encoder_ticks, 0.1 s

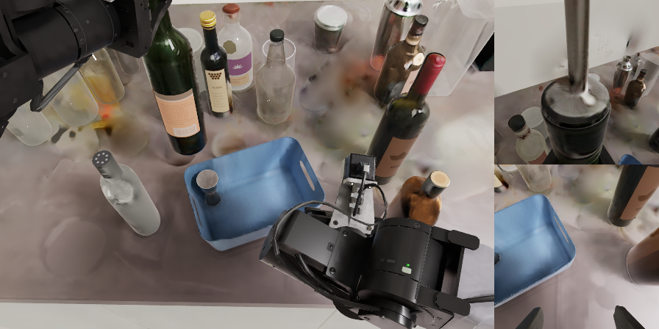R joints 66 76 68 -64 42 69, 210 -109 200, 69 -8 -72, -16 -99 -5, 60. L joints -22 84 102 -34 6 0, 405 130 435, 85 -44 -30, -46 -89 1, 28. Camera 3 0 701, 52 4 -85, 1 -100 -4
2796,2916,2821,1321,2526,2838,60,1799,3003,3203,1660,2114,2048,28

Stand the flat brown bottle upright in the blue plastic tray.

2758,2893,2821,1076,2649,3116,62,1706,2985,3232,1697,2120,2054,0
